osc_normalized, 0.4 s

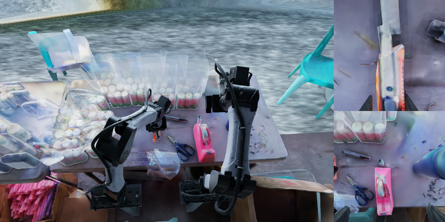R 270 -249 305, 47 -1 -88, -2 -100 0, 92. L 326 16 30, 19 2 -98, 6 -100 -1, 36. Camera -150 -14 953, 53 -3 -85, -6 -100 0

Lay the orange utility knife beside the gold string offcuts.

[0.000, 0.000, 0.000, 0.000, 0.000, 0.000, -1.00, -0.002, 0.000, -0.042, -0.002, 0.009, 0.006, 1.00]
